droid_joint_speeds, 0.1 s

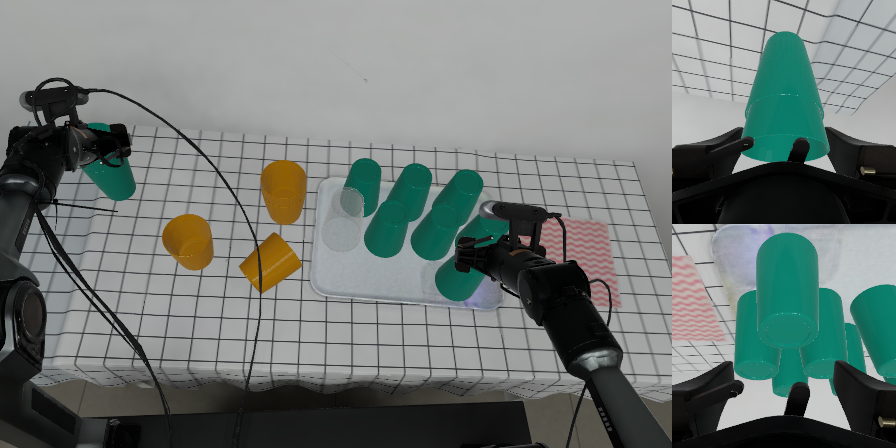R joints 8 69 -46 -10 36 15, 317 -280 170, 57 -4 -82, 6 100 0, 83. L joints 5 101 -77 6 30 -13, 471 397 165, 60 18 -78, -28 96 1, 80. Camera 5 10 838, 45 -5 -89, 4 -100 8

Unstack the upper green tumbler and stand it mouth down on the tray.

[0.01, 0.01, 0.00, -0.01, -0.01, 0.02, 0.16, 0.01, -0.01, 0.01, -0.02, 0.01, 0.02, 0.61]
